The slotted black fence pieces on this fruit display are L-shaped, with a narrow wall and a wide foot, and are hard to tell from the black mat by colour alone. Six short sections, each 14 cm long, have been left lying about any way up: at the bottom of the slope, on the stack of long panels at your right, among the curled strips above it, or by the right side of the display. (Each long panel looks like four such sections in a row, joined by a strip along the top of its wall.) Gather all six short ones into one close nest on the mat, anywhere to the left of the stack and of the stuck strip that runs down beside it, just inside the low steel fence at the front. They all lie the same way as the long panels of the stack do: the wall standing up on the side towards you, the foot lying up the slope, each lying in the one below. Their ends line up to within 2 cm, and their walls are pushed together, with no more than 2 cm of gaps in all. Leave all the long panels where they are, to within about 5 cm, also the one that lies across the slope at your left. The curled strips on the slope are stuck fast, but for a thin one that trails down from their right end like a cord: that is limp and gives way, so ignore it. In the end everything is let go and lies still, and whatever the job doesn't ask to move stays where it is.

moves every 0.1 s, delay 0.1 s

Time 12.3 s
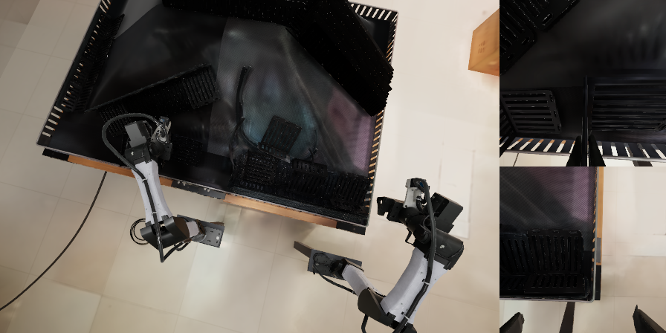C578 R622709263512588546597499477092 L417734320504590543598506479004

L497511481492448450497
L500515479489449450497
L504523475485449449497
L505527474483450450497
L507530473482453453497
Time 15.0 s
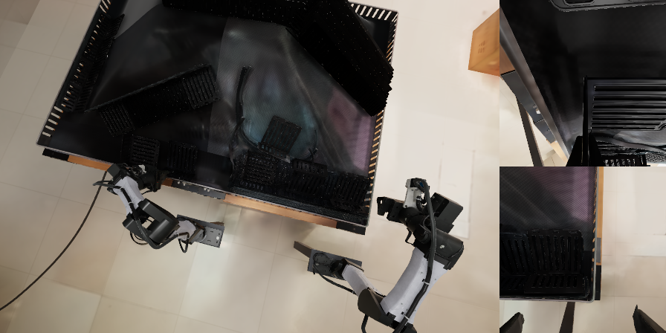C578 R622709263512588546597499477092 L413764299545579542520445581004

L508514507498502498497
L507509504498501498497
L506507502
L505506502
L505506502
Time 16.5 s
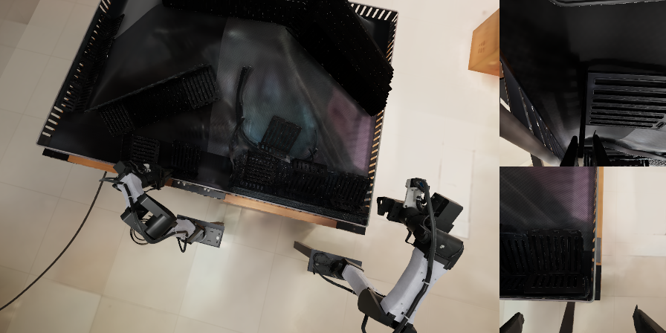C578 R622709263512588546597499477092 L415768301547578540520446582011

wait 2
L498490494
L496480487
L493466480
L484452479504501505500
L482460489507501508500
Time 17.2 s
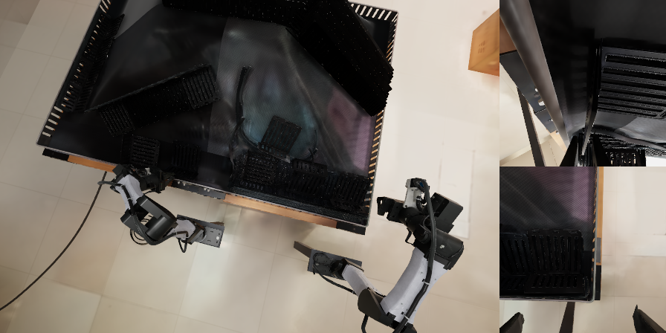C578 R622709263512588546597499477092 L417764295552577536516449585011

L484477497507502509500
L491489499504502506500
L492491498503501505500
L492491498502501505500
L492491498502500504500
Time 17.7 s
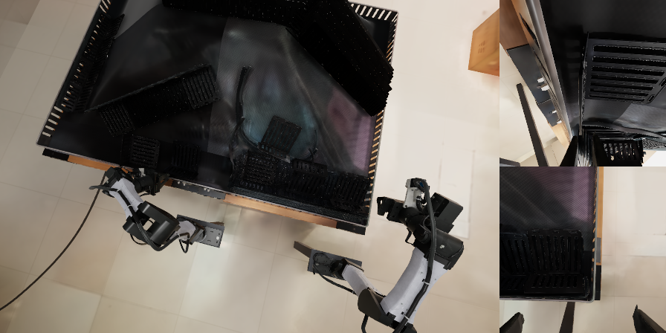C578 R622709263512588546597499477092 L415758294550577539519446582011

L493492499502500504500
L495495499501500503500
L498498499
hold
hold
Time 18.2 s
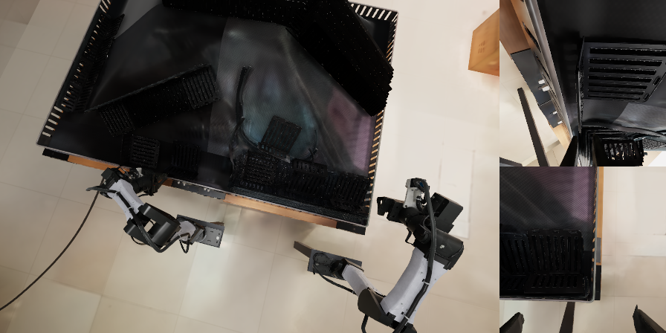C578 R622709263512588546597499477092 L413756294548578541521445581011

hold
hold
L490486500504506505533
L479472501508511511533
L456471511517523522516
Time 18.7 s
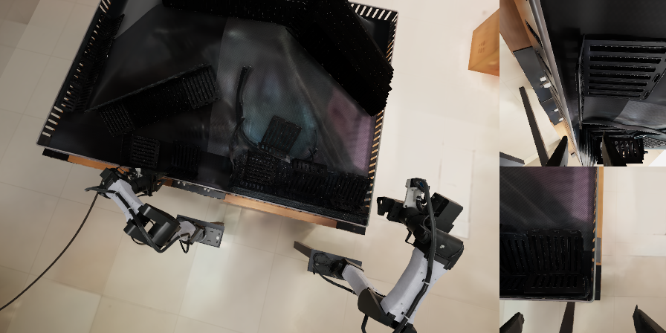C578 R622709263512588546597499477092 L410751293546579541525444579043

L441479518521532529500
L434492522522541533500
L434501522521546536500
L434503523520550539500
L433502525519552541500
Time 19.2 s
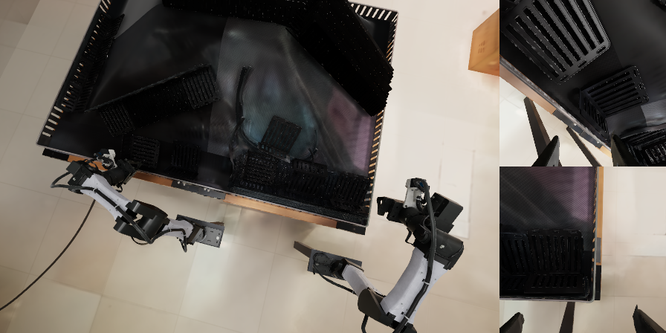C578 R622709263512588546597499477092 L382741303529582549578451538043

L436507526515548538500
L441513527512544535500
L461526526507535526500
L478536525504527519500
L491532518502517511500
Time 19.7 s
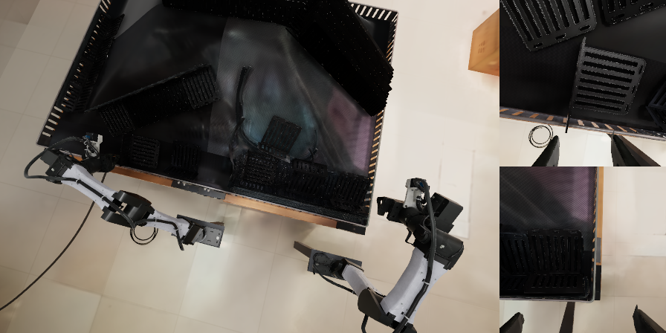C578 R622709263512588546597499477092 L361742312516584552599487490043

L500524512500511504500
L507522507498507498500
L507521507498504497500
L506521507498503496500
L507521507498503495500
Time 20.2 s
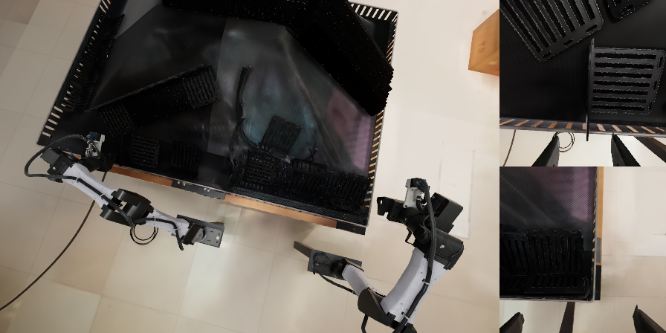C578 R622709263512588546597499477092 L358744314513584552598497480043

L506519505498502496500
L504513503499501497500
L501505502
hold
hold
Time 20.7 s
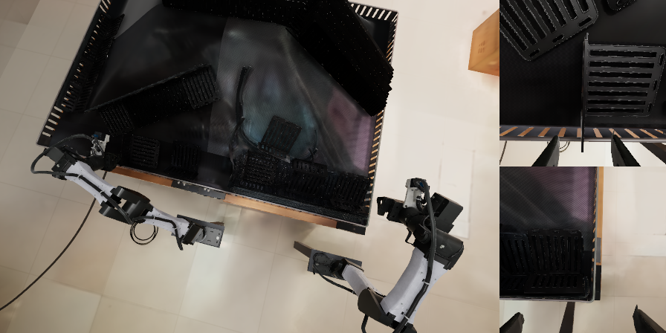C578 R622709263512588546597499477092 L359749315517585550597494478043

hold
L501511509502500497500
L501523518503501495500
L506533523502501494500
L511536523501500494500
L511527517500499495500
L509518512500498496500
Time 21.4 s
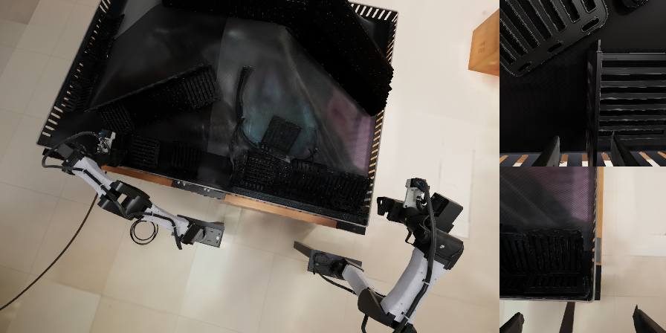C578 R622709263512588546597499477092 L361761323520583552596492474043

L505507505500497497500
L503501499500497497500
L501498498500498498460
L501497499500498498460
L500496499500498498481
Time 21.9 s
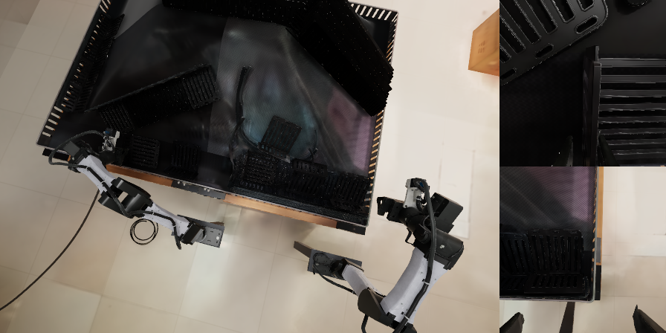C578 R622709263512588546597499477092 L362763325521583552596491475004

L500496499
L500497499
L500496499
L500496499
L499496500
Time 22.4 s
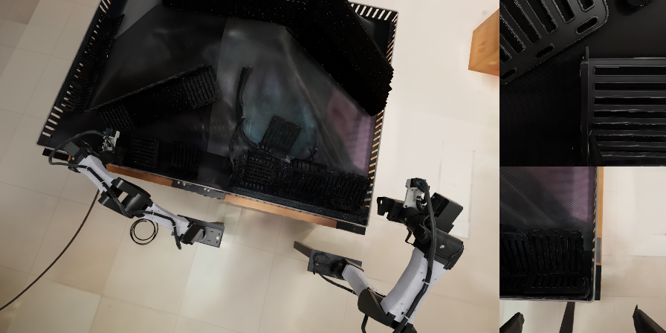C578 R622709263512588546597499477092 L362763325521583552597490476004

L498496500
L498496500
L498496501
L499497501
L499498501
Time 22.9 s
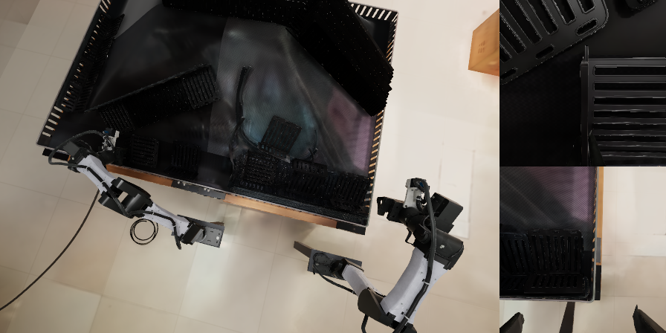C578 R622709263512588546597499477092 L362763325521583552597490476004

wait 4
L505491498
L510482495
L515469495
L518455495502500503497
L522437498502499504497
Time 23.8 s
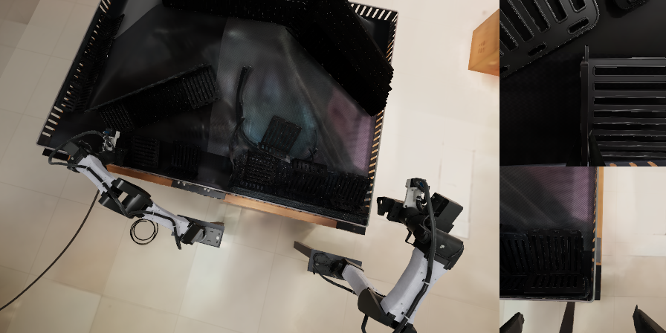C578 R622709263512588546597499477092 L365759323524583551596486477004

L526426503503499504497
L532425504502491501497
L538427501500483498497
L551440490498474492497
L559454481496467488497
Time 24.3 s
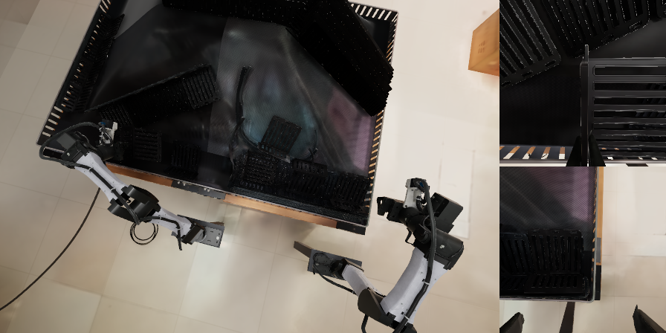C578 R622709263512588546597499477092 L377736323522582553597483485004

L566473472495461483497
L566485469494457480497
L565496466493454477497
L563501465494452476497
L559514464494451475497
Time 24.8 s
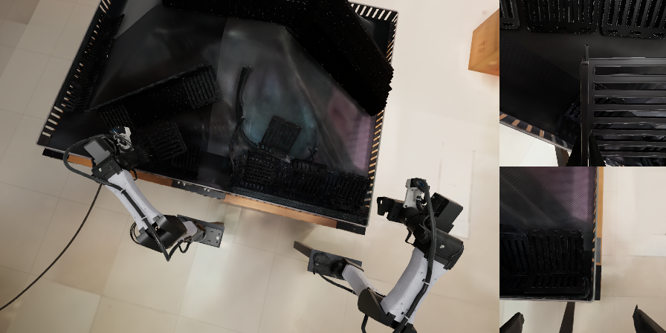C578 R622709263512588546597499477092 L409725312514580558586461533004

L555524463495451475497
L547539463495453475497
L540548464496454477497
L531551467496459480497
L525550469496464483497
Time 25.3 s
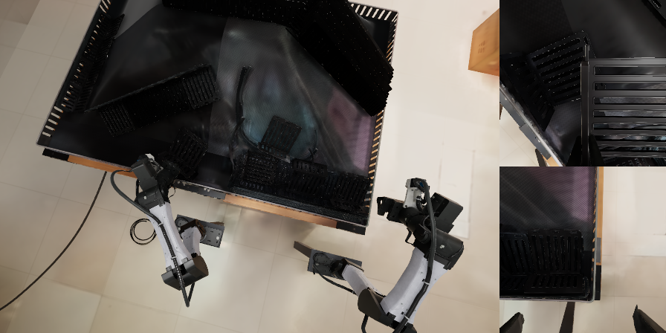C578 R622709263512588546597499477092 L432736300510579561550443565004

L517544474497471489497
L513540478497477493497
L502526486498483498497
L494516493499488501497
L490508497500492503497
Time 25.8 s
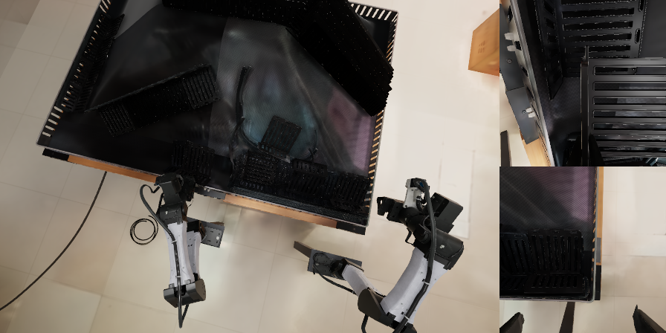C578 R622709263512588546597499477092 L442750291507580560521440577004

L492507498500495503497
L493507497500496504497
L493507497500496504497
L495505498499497503497
L497503499
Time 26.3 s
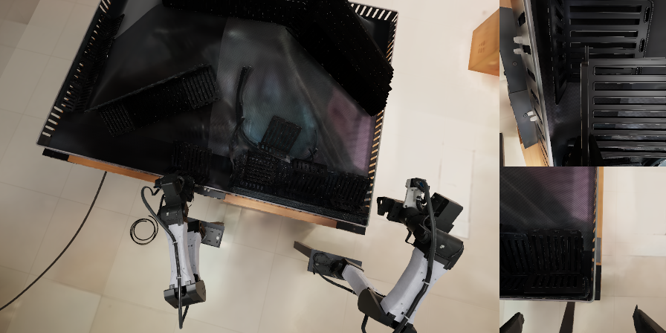C578 R622709263512588546597499477092 L440751291503580560519440578004

L498502500
hold
hold
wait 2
L491505505
L481509509501501499497
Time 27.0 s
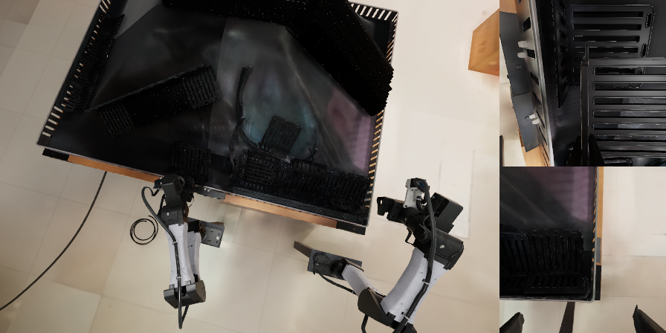C578 R622709263512588546597499477092 L439751291501579561519440578004

L471514513
L470518514500505498497
L475520515500507498497
L481523515500508498497
L491521514501507498497
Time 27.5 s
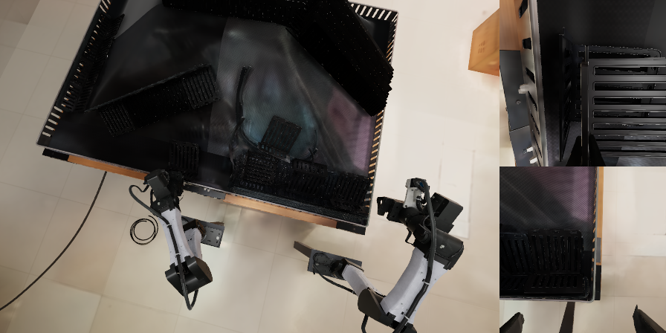C578 R622709263512588546597499477092 L426759298499580560516441579004

L496521511501506498497
L502517508500504498497
L504514507500503498497
L504508505500502498497
L504504502
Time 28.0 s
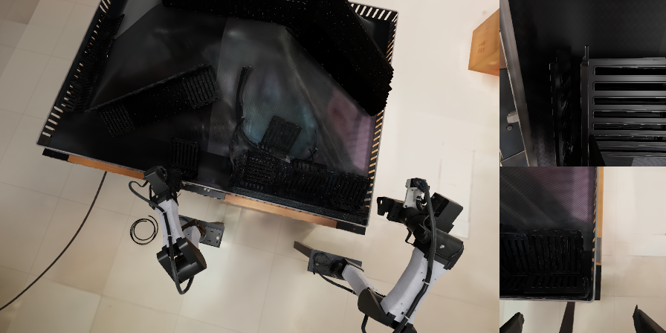C578 R622709263512588546597499477092 L423766302501580561519440578004

L504501501
L503501501
L503500501
L503500501
L503500501
L503500501
L502500500
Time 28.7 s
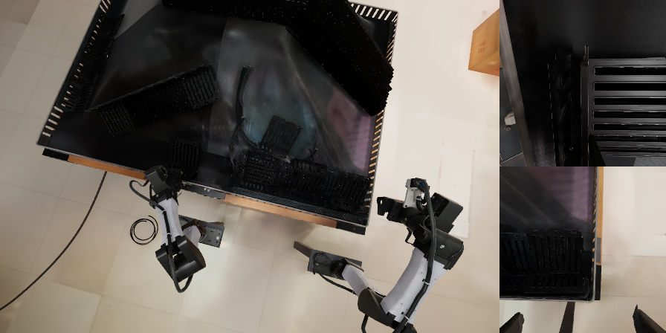C578 R622709263512588546597499477092 L424767302502580560519440578004

L501500500501501499514
L501500500501501500507
hold
hold
hold
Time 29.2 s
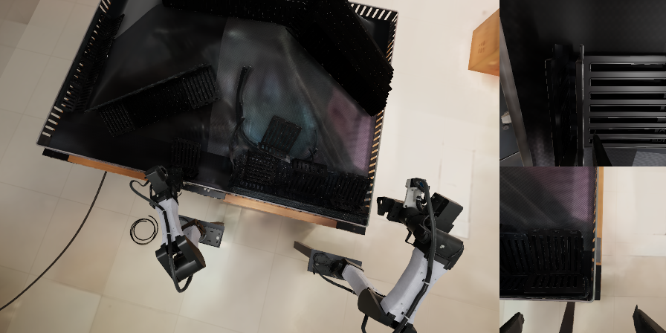C578 R622709263512588546597499477092 L425767303504579561518440578011

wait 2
L497490493
L494480486
L491466479
L486453479503501503500
L487460490505502504500
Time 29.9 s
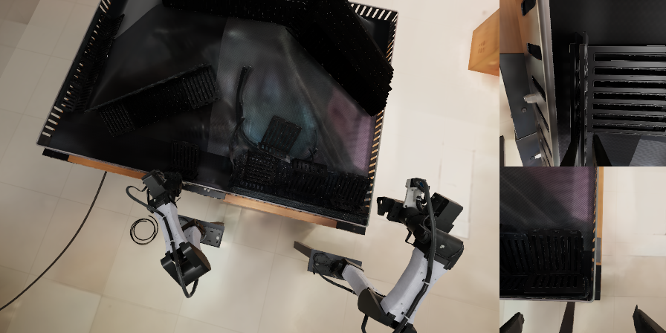C578 R622709263512588546597499477092 L424761294506582557515442580011

L491473500505503505500
L496487503503503503500
L497491501
L496491501
L495491501
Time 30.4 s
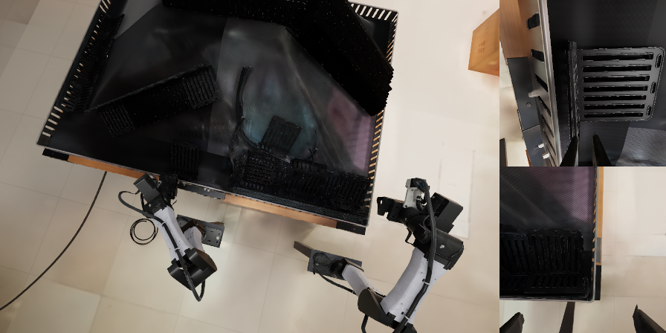C578 R622709263512588546597499477092 L422757294505580560519440578011

L496492502
L498494502
L499497500
hold
hold
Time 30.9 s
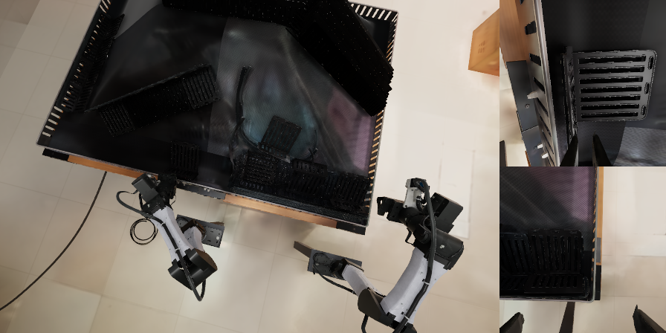C578 R622709263512588546597499477092 L422755294504579561519439577011

hold
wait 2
L506486496499504503533
L512473492499509506533
L528465495501518513516
L544468498501525518500
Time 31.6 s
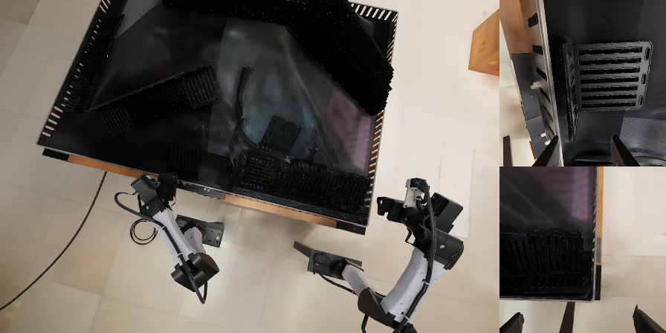C578 R622709263512588546597499477092 L426747292506580560527441576043

L557476497499531521500
L558481496499533524500
L556484496499534526500
L554485497500535528500
L552485499502534529500
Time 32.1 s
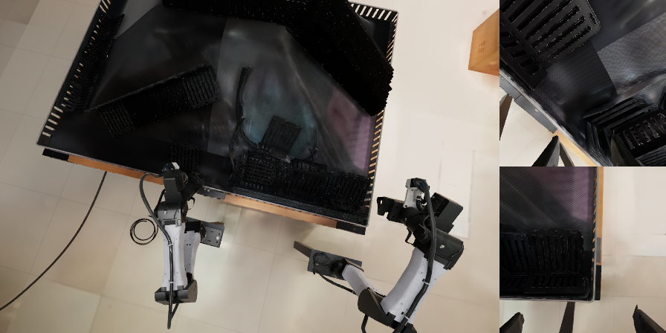C578 R622709263512588546597499477092 L453738289518581556573451548043

L552485501504534529500
L552488502504533527500
L553487503505532526500
L550492506505528522500
L548496508506524519500
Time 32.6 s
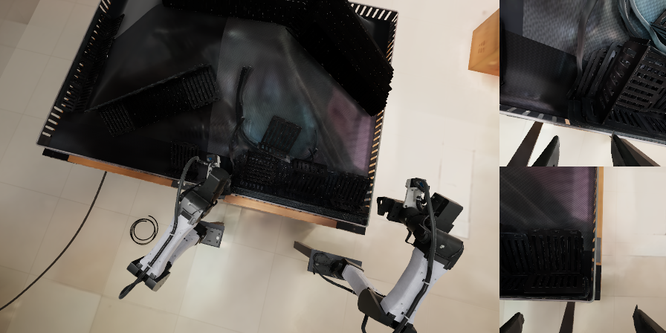C578 R622709263512588546597499477092 L482730287521585548598479493043

L534510513505518515500
L524520517505514512500
L511518514504509509500
L503516505502505508500
L499514500500503506500
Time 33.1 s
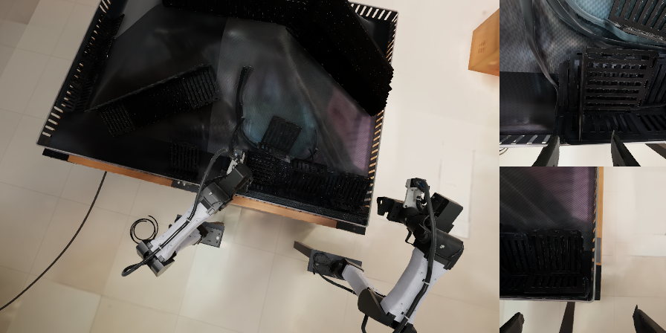C578 R622709263512588546597499477092 L492731292521585548596489476043

L499513500500501505500
L500513500500501505500
L500514500500500504500
L500511500500500504500
L499507500
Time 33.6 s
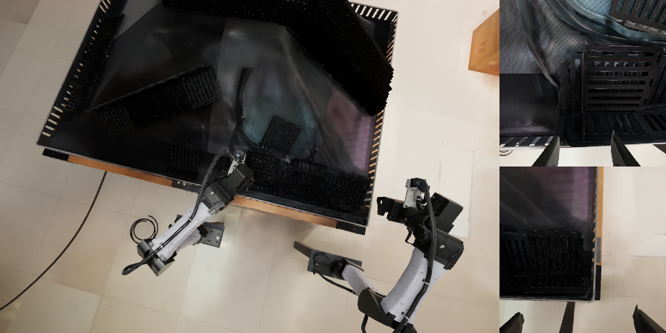C578 R622709263512588546597499477092 L492734292519586548596493474043

L500503500
hold
hold
hold
hold
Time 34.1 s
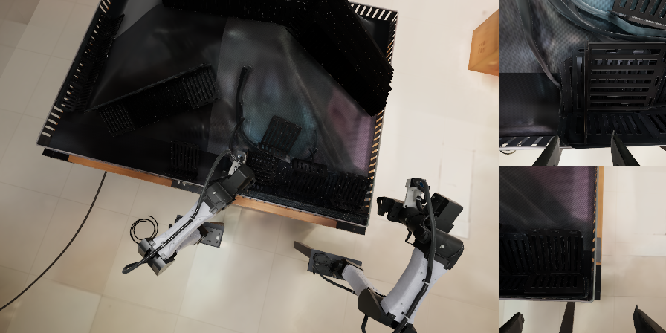C578 R622709263512588546597499477092 L492735292518586549596495474043

L502513508498501497500
L503526517498502495500
L504538519496503497500
L505541517495503499500
L506533512496503500500
L504524509497503499500
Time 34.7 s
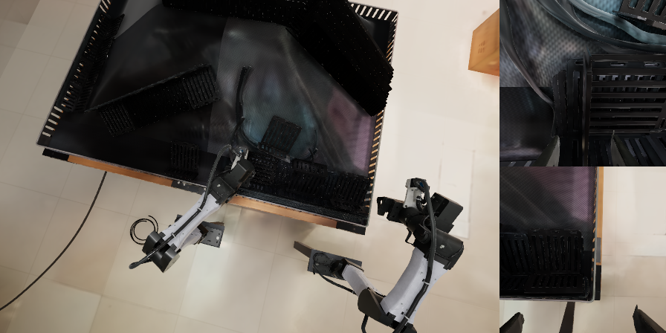C578 R622709263512588546597499477092 L495748300521585548596492473043

L501510504498502499500
L499501500
L499498499498501499460
L499498499499501499460
L499498500499501499481
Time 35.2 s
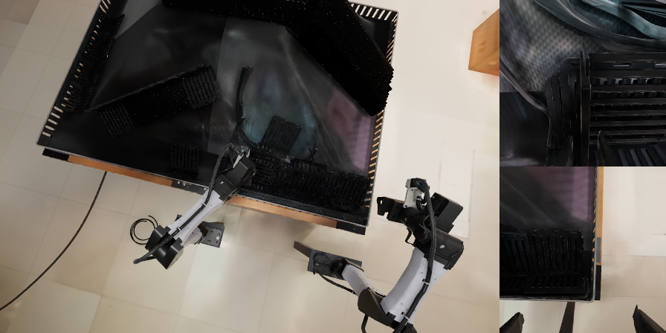C578 R622709263512588546597499477092 L495751301521585548596492472004

L499498499
L499498499
L499498499
L499498500
L499498500
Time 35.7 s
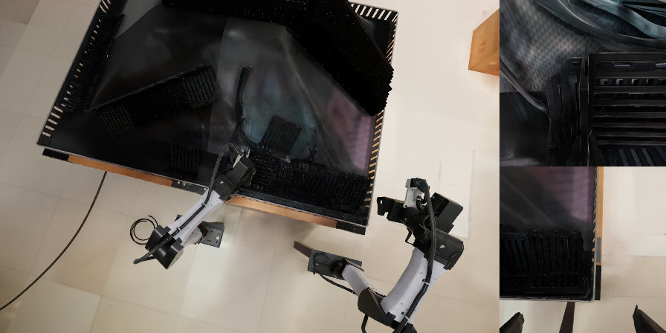C578 R622709263512588546597499477092 L495751301522585547596492472004

L499497500
L499497500
L500498500
L500498500
L500498500
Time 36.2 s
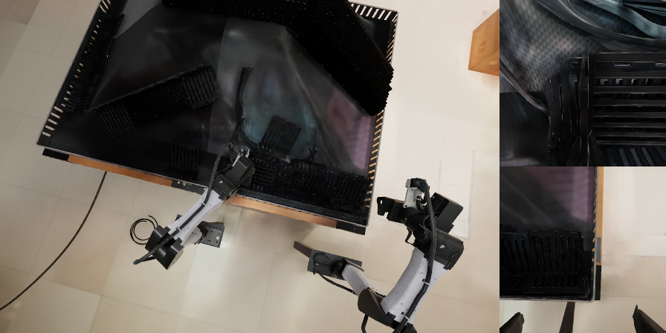C578 R622709263512588546597499477092 L495751301522586546595491471004

L500498500
L500497500
L500497500
L500497501
L501498501
L501498501
L501498501
L495489498
L490481494
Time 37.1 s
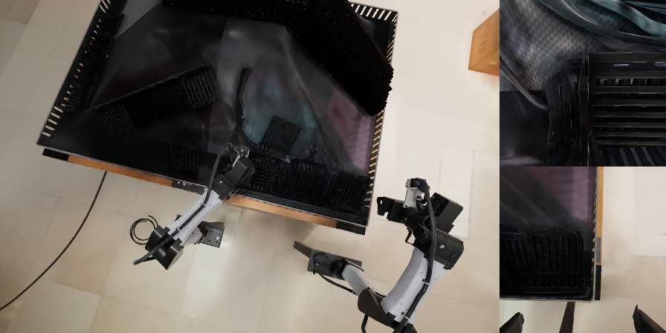C578 R622709263512588546597499477092 L494750300522586546595491471004

L484469490
L481463487
L476459500
L471459513
L465471532500493494497
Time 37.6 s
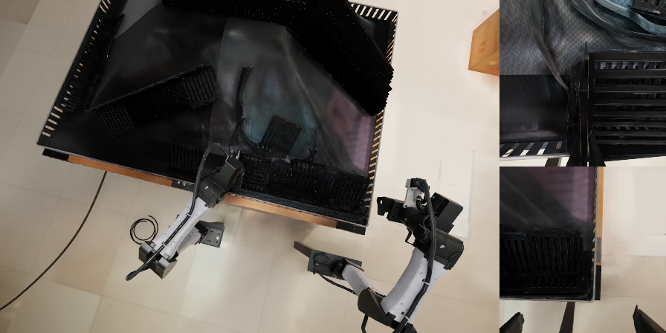C578 R622709263512588546597499477092 L485737297520587546596491474004

L461483543499486489497
L451492532495474482497
L445493518492465476497
L445497502493457469497
L448502493494452465497
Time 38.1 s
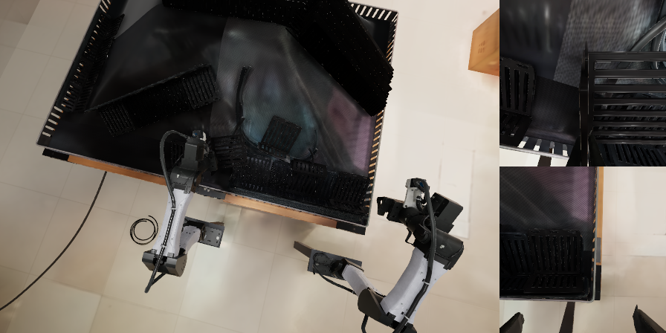C578 R622709263512588546597499477092 L460730309517585549596475510004

L457521480494450462497
L465539475493449460497
L475550472492453462497
L481551472493458464497
L486545476495467471497
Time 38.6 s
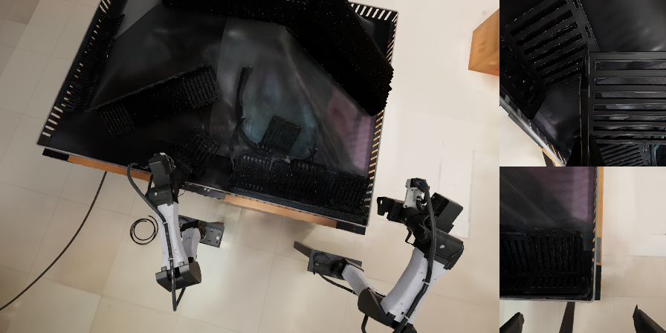C578 R622709263512588546597499477092 L439742298516581556545444569004

L489539480497475476497
L497524490499486484497
L503513496500494490497
L505506501501499494497
L504506502500499495497
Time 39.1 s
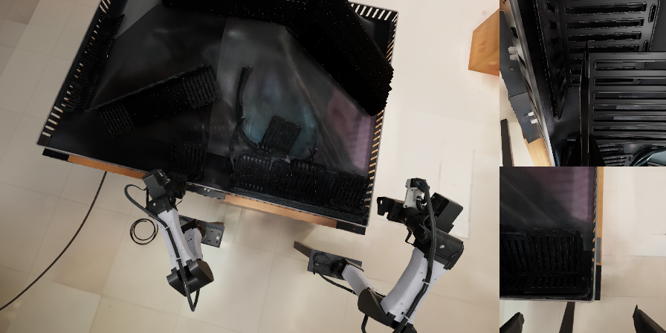C578 R622709263512588546597499477092 L435750293518580557519440578004

L503507501500499496497
L503507501500499496497
L503507500499499497497
L501504500
L501502500
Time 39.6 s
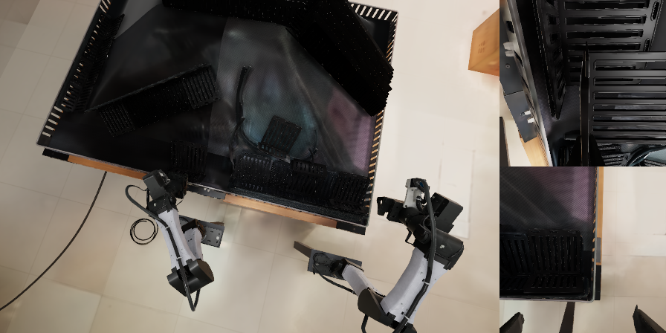C578 R622709263512588546597499477092 L436751294519579558516439578004

L500502500
hold
hold
hold
hold
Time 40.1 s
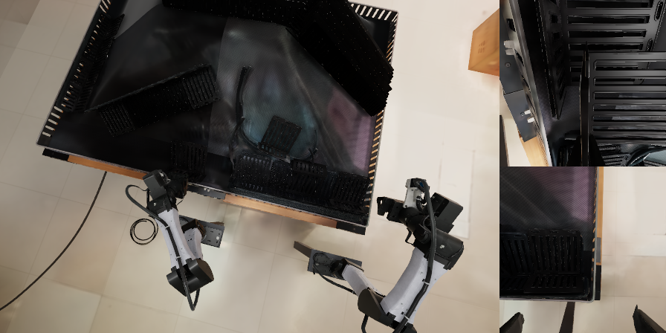C578 R622709263512588546597499477092 L436752294520579558515440578004

hold
L488505503
L477509507
L470516510500500502497
L470518513502501503497
L480520514502503503497
L490524511500503501497
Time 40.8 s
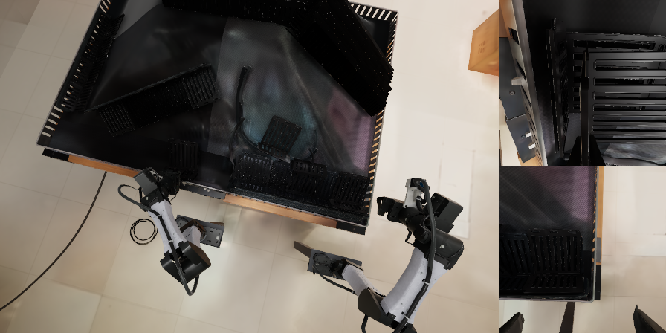C578 R622709263512588546597499477092 L424759299516579559512439578004

L500520508499503500497
L503516507
L504508505
L505504502
L504502501
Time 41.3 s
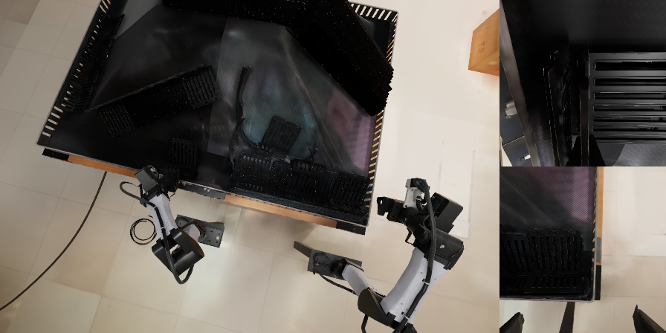C578 R622709263512588546597499477092 L423765301517579559513439578004

L503501501
L503501501
L503501501
L502501500
hold
